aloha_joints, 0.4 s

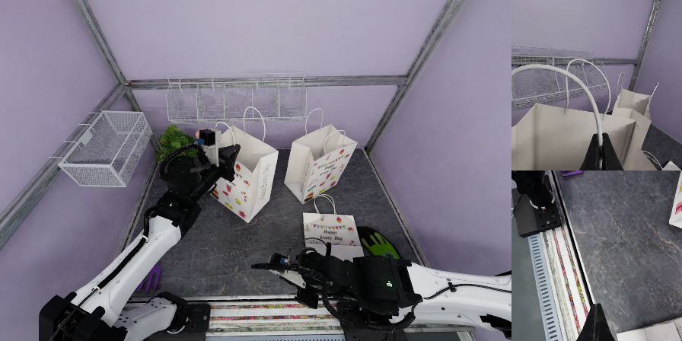R joints 80 61 55 -45 6 5, 70 -17 200, 21 61 -76, 95 -32 1, 0. L joints -20 71 56 19 15 -9, 377 108 382, 80 -60 6, -60 -79 14, 2. Camera -50 57 793, 64 -1 -77, -2 -100 0
[-0.355, 1.236, 0.979, 0.328, 0.267, -0.158, 0.03, 1.404, 1.060, 0.961, -0.781, 0.103, 0.093, 0.00]

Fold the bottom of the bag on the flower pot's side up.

[-0.553, 1.349, 1.359, -0.360, -0.183, -0.191, 0.00, 1.506, 1.329, 0.977, -0.504, 0.294, 0.286, 0.00]
